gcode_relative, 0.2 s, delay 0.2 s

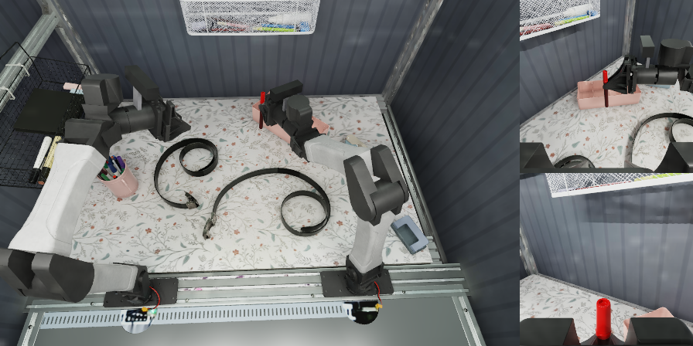R 512 -60 192, 86 50 -8, 49 -87 -9, 12. L 346 155 311, 57 -73 -38, -79 -62 0, 40. Camera -155 -23 860, 53 -2 -85, -4 -100 0

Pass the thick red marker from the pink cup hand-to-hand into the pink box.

T1 G91 G1 X20.4 Y-40.4 Z-7.3 A-0.8 B0.1 C-7.7 S0.0
T2 G91 G1 X0.5 Y-0.3 Z0.7 A0.0 B0.0 C0.0 S40.2
